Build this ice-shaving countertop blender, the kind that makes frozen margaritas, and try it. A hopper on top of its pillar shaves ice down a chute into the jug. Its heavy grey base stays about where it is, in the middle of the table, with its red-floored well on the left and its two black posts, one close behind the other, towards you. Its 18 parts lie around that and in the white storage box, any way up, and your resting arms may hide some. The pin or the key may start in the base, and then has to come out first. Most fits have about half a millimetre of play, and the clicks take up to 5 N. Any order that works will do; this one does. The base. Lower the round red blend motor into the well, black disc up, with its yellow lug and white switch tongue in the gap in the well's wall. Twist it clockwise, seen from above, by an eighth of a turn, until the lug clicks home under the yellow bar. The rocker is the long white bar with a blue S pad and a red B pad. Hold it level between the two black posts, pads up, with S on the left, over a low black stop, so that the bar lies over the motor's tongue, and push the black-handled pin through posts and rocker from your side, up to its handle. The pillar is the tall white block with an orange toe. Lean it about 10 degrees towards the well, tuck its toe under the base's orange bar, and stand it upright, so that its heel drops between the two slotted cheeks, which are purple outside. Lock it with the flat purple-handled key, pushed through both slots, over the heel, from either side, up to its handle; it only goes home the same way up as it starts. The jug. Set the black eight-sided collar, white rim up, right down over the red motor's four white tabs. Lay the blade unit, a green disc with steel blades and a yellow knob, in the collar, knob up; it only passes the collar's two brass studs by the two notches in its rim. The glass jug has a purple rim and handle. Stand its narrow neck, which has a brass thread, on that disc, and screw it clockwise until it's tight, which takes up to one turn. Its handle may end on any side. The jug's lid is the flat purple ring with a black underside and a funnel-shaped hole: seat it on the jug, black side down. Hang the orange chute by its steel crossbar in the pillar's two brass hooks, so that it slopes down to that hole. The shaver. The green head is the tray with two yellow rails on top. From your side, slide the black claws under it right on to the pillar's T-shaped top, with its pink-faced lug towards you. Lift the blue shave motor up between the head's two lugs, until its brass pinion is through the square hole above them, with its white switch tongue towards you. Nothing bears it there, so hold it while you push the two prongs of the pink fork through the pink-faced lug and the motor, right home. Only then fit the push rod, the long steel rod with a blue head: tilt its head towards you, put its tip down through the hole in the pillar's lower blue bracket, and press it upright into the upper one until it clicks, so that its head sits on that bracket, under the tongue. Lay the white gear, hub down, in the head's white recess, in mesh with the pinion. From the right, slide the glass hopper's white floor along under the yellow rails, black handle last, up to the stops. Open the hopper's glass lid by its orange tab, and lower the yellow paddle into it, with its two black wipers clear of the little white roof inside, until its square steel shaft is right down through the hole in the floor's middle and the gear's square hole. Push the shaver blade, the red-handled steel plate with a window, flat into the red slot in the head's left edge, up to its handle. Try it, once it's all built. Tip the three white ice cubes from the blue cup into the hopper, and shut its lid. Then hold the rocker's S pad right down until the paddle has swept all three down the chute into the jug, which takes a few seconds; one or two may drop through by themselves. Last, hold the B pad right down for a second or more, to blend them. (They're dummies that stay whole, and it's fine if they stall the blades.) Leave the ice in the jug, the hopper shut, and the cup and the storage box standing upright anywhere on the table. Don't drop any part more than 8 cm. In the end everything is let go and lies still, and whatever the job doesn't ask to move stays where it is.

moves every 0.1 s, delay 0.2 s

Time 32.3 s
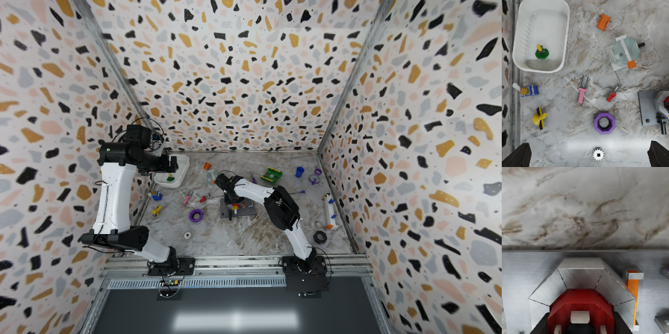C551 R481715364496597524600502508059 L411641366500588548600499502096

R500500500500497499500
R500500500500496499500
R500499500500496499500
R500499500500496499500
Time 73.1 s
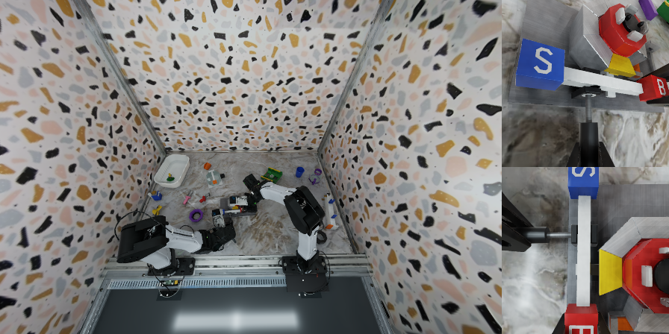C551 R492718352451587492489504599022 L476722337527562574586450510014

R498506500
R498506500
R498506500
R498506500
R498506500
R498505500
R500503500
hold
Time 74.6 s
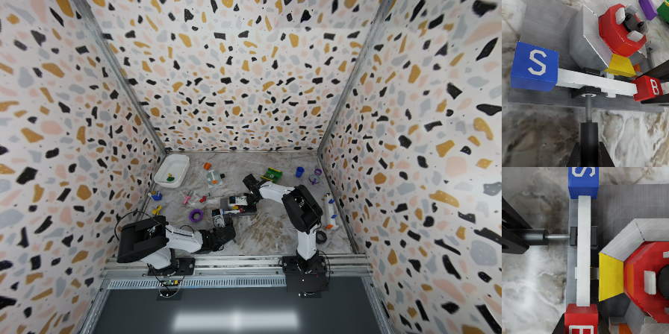C551 R492719352451587489489506599022 L476722337527562574586450510014

R501503500
R501503500
R500502500
R500502500
R501502500
R501502500
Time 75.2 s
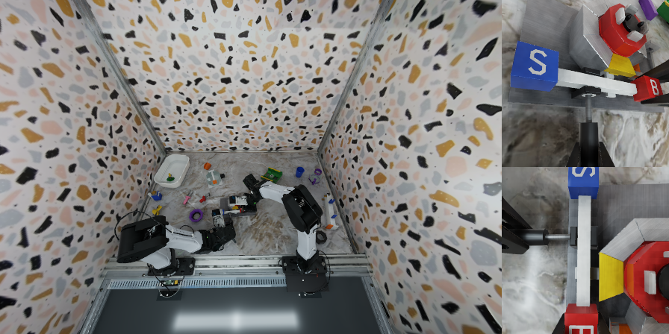C551 R492719352451586489489507599022 L476722337527562574586450510014

R501502500
R501502500
R501502500
R500502500
R500502500
R500502500
R501502500
R501502500
R501503500
R501503500
R501503500
R501503500
R501503500
R501503500
R501503500
R501503500
R501503500
R501503500
R501503500
R501503500
R501503500
R501503500
R501503500 L499499503
R501503500 L498498506501499500490
R501503500 L499498507
R501503500 L498497509502498500490
R501503500 L497496511502498499490
R501503500 L497496511503498500490
R501503500 L497496512503497500490
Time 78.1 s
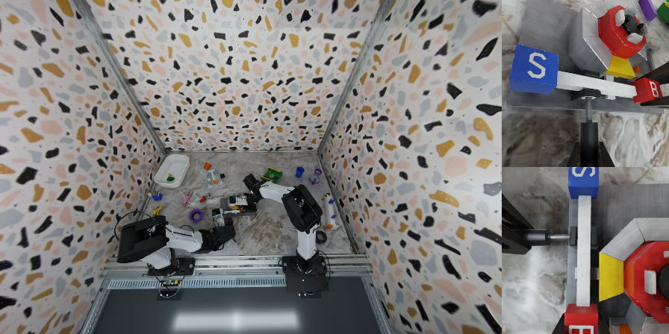C551 R492719352450586488489507599022 L476722338527562574586450510014

R501503500 L500500500500500500490
R501503500
R501503500
R501503500
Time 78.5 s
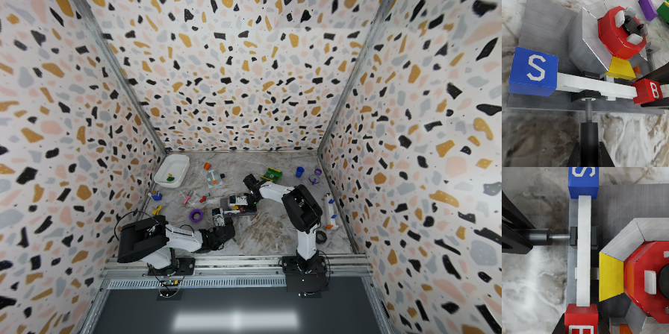C551 R492719352450586488489507599022 L476722338527562574586450510014

R500502500 L499498503501499500490
R500501500 L498496506502497499490
R500500500 L498495507503496499490
L497494509504496499490
R500500500500500498490 L496492511505495499490
L495491513505494499490
R500499500501500497490 L495490514506494499490
R500499500501500497490 L495490515506494499490
R501499500501500496490 L495490515506494499490
R501499500501500496490 L495490516506494499490
R501499499501500496490 L495490516506494499490
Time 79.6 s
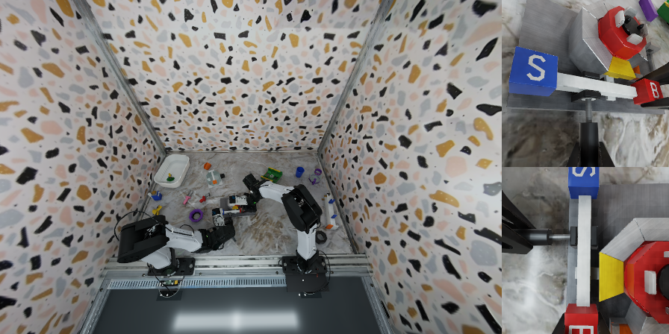C551 R491719352451586488488507599022 L476722338527562574586450510014

R502500498501500496490 L496490516506494499490
R502500498501500497490 L496490516506494499490
R502500498501500497490 L496490517506494499490
R502500498501500497490 L496490518506494498490
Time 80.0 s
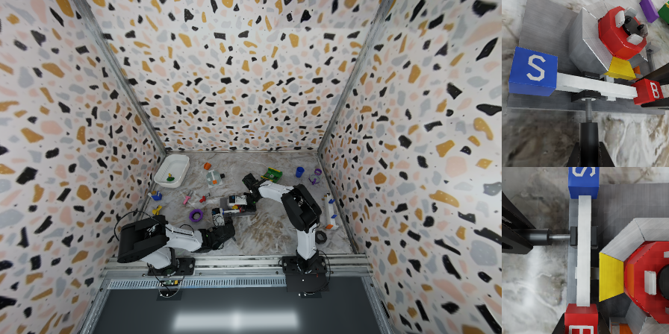C551 R491719353451586488488507599022 L475722339527562574586450510014

R502500498501500497490 L496490519506494498490
R502500498 L496490520506494498490
R502500497500500498490 L496490521506494498490
R503500496 L496490521506494498490
R503500496 L497489522506494498490
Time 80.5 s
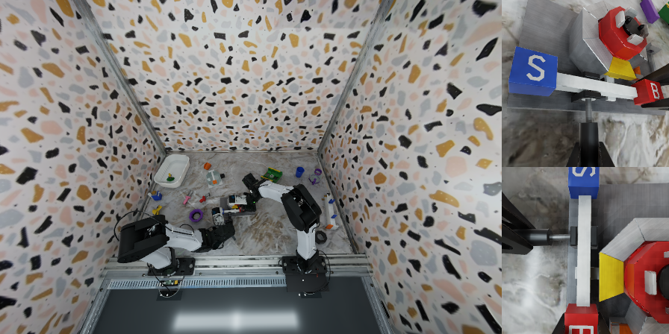C551 R491719353451587489489506599022 L475722339527562574586451510014

R503500495 L497489522506494498490
R503500494 L497489522506494498490
R503499494 L497489521506494498490
R503499494 L497489520506494498490
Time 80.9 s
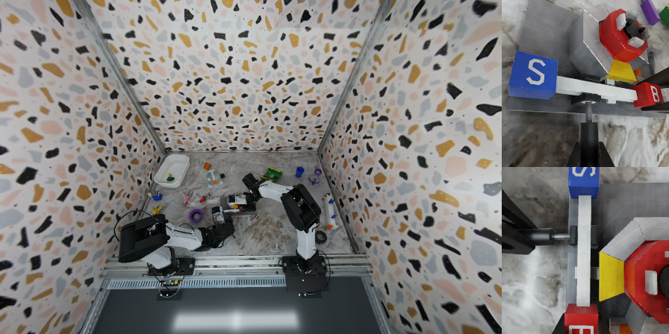C551 R491719354451587490490506599022 L475722341527562574586451510014

R503499494 L497490516506495499490
R503499494 L497490514506495499490
R503499494 L497490514506495499490
R503499494 L498490514506495499490
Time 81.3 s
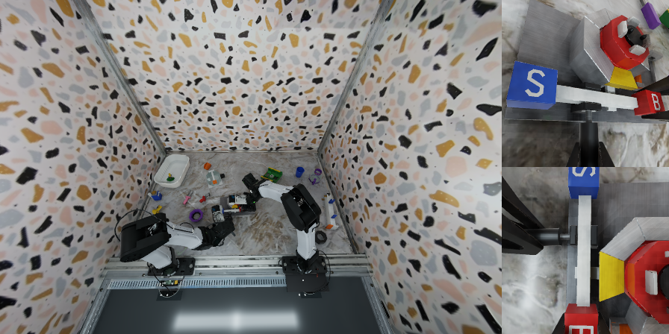C551 R491719354451587490490506599022 L475722342527562574586450511014

R503499494 L497490514506495499490
R503499494 L497490514506495499490
R503499494 L497490514506495499490
R503499494 L498490514506495499490
R503499494 L498490514506495498490
R503499495 L498490514505495498490
R503499495 L498490514505495498490
R503499495 L498490513505495498490
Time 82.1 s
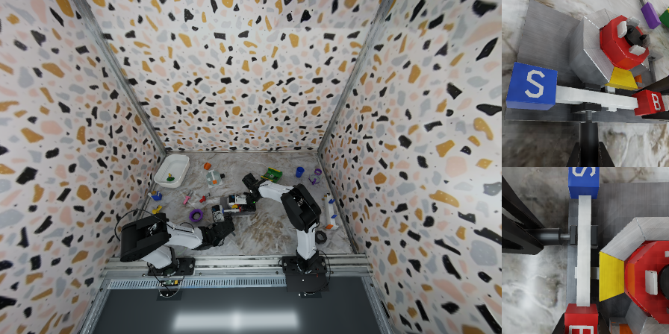C551 R491719354451587490490506599022 L475722342526562574586450510014

R503499494 L498490514505495498490
R503499495 L498490514505495498490
R503499495 L498490513505495498490
R503499495 L498489513505494498490
R503499495 L498490513505494498490
R503499495 L498490513505494498490
R503499495 L498489513505494498490
R503500495 L498489513505494498490
R503500495 L498490513505494498490
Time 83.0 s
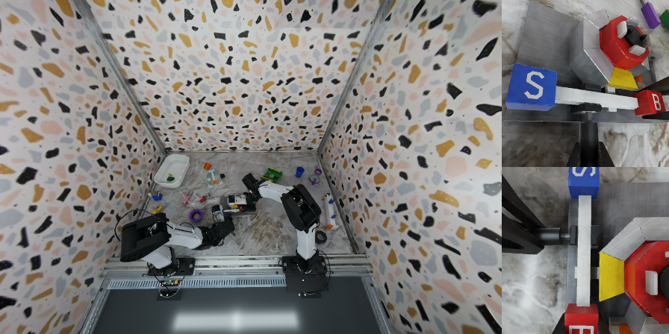C551 R491719354452587490490506599022 L475722342526562574586451510014

R503500495 L498490513505494498490
R503500495 L498489513505495498490
R503500495 L498490513505495498490
R503500493498499500490 L498491511505496498490
R503501491497499500490 L497493508504497499490
R503502489496498500490 L497494505504498499490
R503502489495498499490 L497495504504498499490
R503503486494498499490 L496493507505497499490
R503504483493497499490 L495491509505496499490
R503504483492497499490 L494490510506495499490
R503505480491497499490 L494488512507494498490
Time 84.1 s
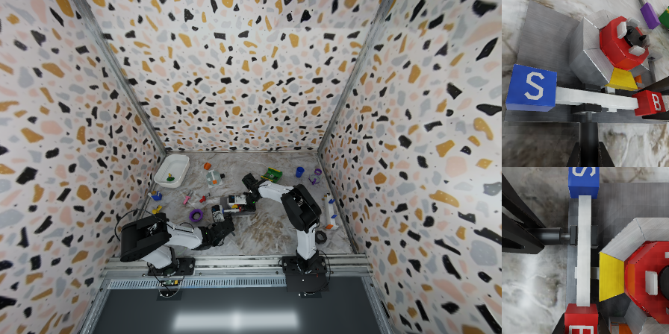C551 R491719354452587490490505599022 L475722342527561574586450510014

R503506477490496499490 L493487514508493498490
R503506477490496499490 L492487514508493498490
R503506477490496499490 L492487514507493498490
R503506477490496499490 L492487515507493498490
R503506477490496499490 L492486516507493499490
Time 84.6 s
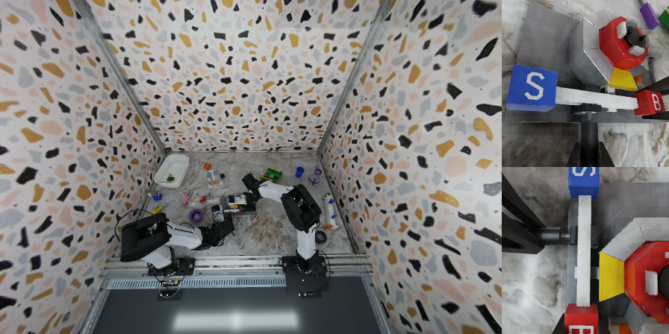C551 R491719354452587490490505599022 L475722342527561574586450510014

R503506477490496499490 L492486517507493498490
R503506477490496499490 L492486517507493498490
R503506477490496499490 L493486518507493498490
R503506477490496499490 L493486519507492498490
R503506477490496499490 L493486519507492498490
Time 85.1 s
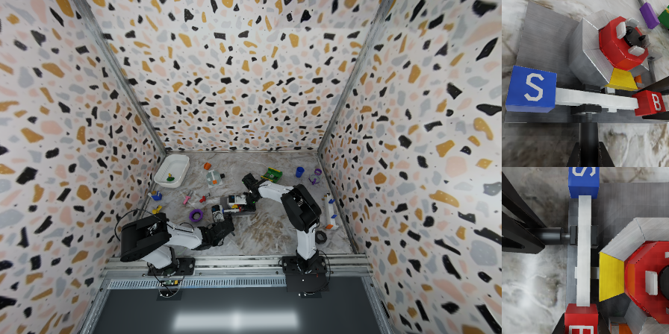C551 R491719354452587490490505599022 L475722343527561574586451509014

R503506477490496499490 L493486520507492497490
R503506477490496499490 L493486520507492497490
R503506477490496499490 L492486521507492497490
R503506477489496499490 L492486522507492497490
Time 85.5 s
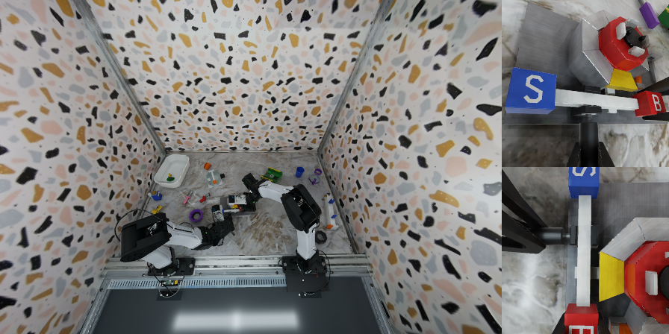C551 R491719354452587490490505599022 L475722343527561574587451509014

R503506477489496499490 L492486521507492498490
R503506477489496499490 L493486520508492498490
R503506477489496499490 L493486518508492499490
R503506477490496499490 L493486517508492499490
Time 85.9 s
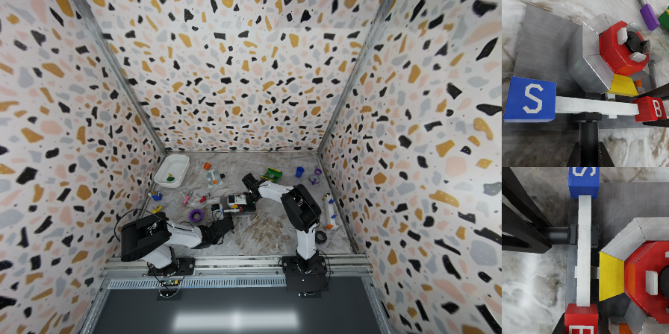C551 R491719354452587490489505599022 L474722344528561574586450509014

R503506477490497499490 L493486517508492499490
R503506477490497499490 L493486517508492499490
R503506477490496499490 L493486517508492499490
R503506477490496499490 L493486517508492499490
R503506477490497499490 L493486517508492499490
R503506477490497499490 L493486517508492499490
R503506477490496499490 L493486517508492499490
R503506477490496499490 L493486517508492499490
R503505481491497499490 L495490512506494499490
R502504483492497500490 L496493509504496499490
R502504485493498500490 L497495506503497500490
R502504486494498500490 L498497504502498500490
R501503487494498500490 L499498503501499500490
R501503490495499500490 L499498503
R501502493497499500490 L499498503
R500501496498499500490 L498498503
R500501497 L499498503
R500501497499500500514 L498498503501499500526
R500501497499500500511 L498498503501498500526
R500501497499500500509 L499498503501499500521
R498499504 L502499500
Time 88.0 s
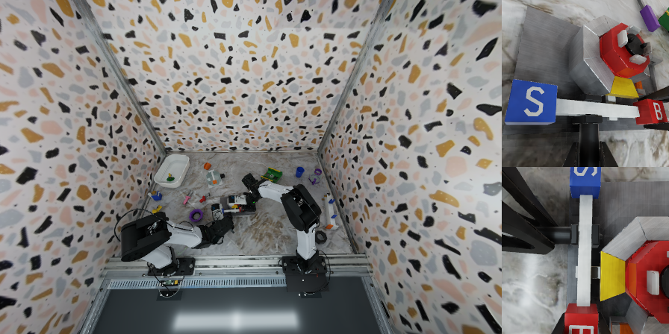C551 R491720352453588489489506599028 L474722345527561575586450510027

R498499504 L504500498
R498499504 L504500498
R498499504 L504500498
R498499504 L504500498
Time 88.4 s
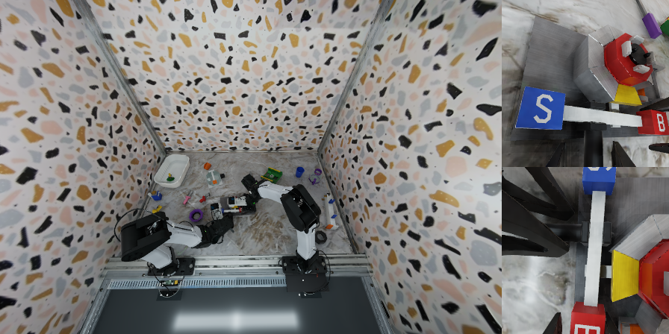C551 R491720352454588488488507599033 L473721346525560576586450511037

R498499504 L505500498
R498499504 L504500498
R498499504 L505500498
R498499504 L505500498
R498499504 L505500498
R498499504 L505500498
R498499504 L505500498
R498498504 L504500498
R498498503 L504500498
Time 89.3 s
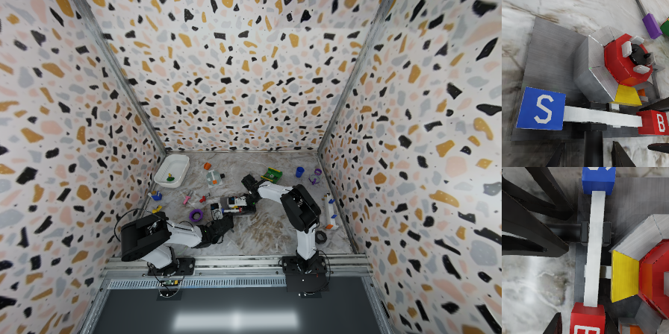C551 R491720352454588488488507599032 L473721346525560576586450511037

R498498503 L504500498
R498498503 L504500498
R498498503 L504500498
R498498504 L504500498
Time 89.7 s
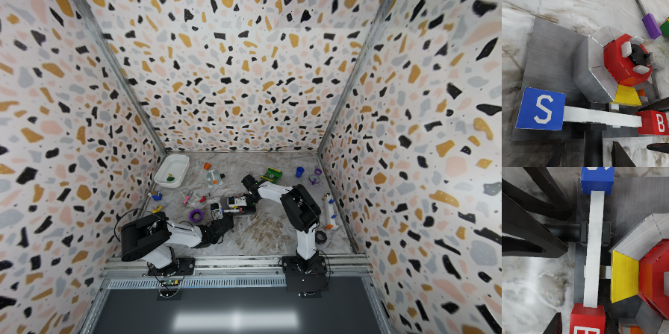C551 R491720352453588488489507599032 L473721346525560576586450511037

R498498503 L503500499
R498498503 L503500499
R498498503 L502499499
R498498503
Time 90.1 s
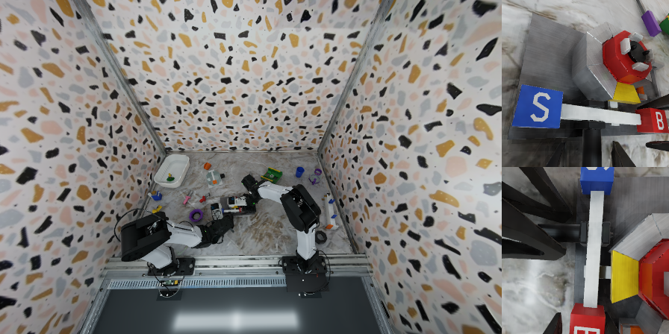C551 R491720352453588488489507599032 L473722345526560575586450510037

R498498503
R498498503
R498498503
R499498503
R499498503
R498498503
R502491504 L498494493
R506484505 L496489486
R511476506 L492482479
R514468505 L487480476
R517462506 L485479479496497503507
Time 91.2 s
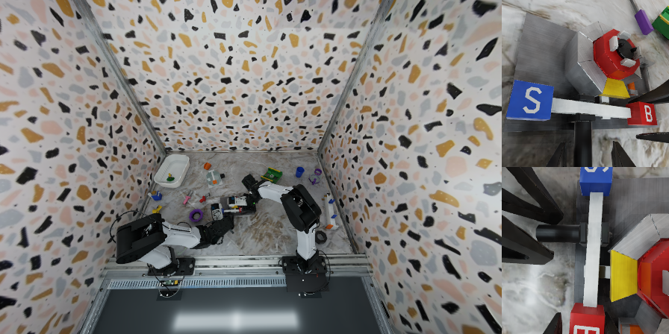C551 R492719352453587488489508599032 L475718343529560575585448508037

R519458508 L486479482493497505507
R528465512503501498506 L494486491487497505510
R536473518505503497506 L501495496482499505507
R533482517505503496500 L501508497481500506500
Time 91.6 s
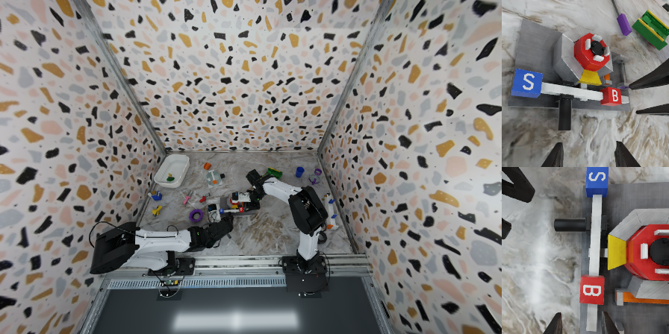C551 R497710352452586487490510599033 L475708337533560573583445508044

R535488517506504495507 L500513497480501505507
R538490518508505494507 L501515495479501504507
R545491520509506493500 L504510496479501502500
R551493518509508491507 L506505496479501501507
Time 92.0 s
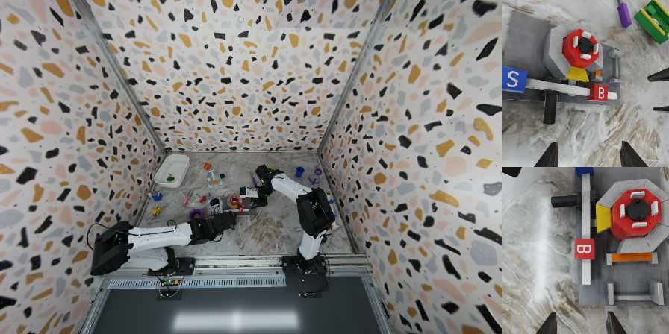C551 R506705355452587489496511599042 L478704338533570563584448515052

R553497514507508490507 L505504496479502500507
R553499511506507489500 L504504495478501500500
R539499509506504490500 L501508493483501501500
R540499507506504490506 L501506492483501500507
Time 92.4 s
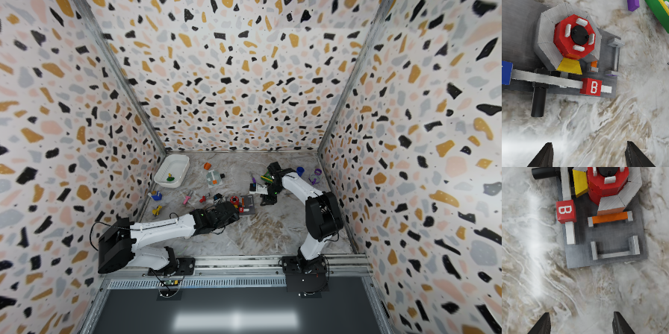C551 R520702358454589497506507600050 L481702339535579550583449522059

R544499505505505489506 L500504493482500500507
R552499503505507488500 L502499497480499498500
R542499505505505489500 L502501496485499499500
R540499501504505489507 L500501493484500499507
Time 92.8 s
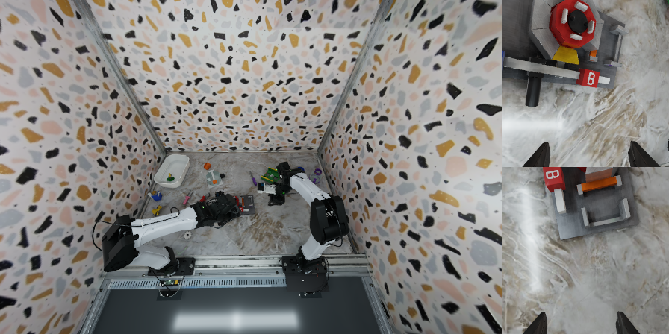C551 R531702359458591501513505599056 L483700339538584538582451528065

R544500499504505489507 L500501492482500499507
R552500496503507488500 L501496496480499497500
R542499498503505489500 L500499496484499498500
R540499495502505488507 L499499493483499498500
